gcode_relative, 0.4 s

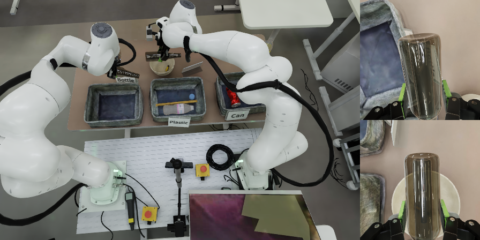R 585 64 135, -2 42 -91, 100 4 0, 52. L 465 284 192, 19 15 -97, 96 -24 15, 52. Camera -158 6 1070, 36 -2 -93, -7 -100 0

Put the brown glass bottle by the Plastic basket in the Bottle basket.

T1 G91 G1 X-13.8 Y74.0 Z-0.2 A7.2 B0.3 C4.7 S12.6
T2 G91 G1 X-65.7 Y42.1 Z-22.4 A-6.2 B0.8 C9.2 S12.5
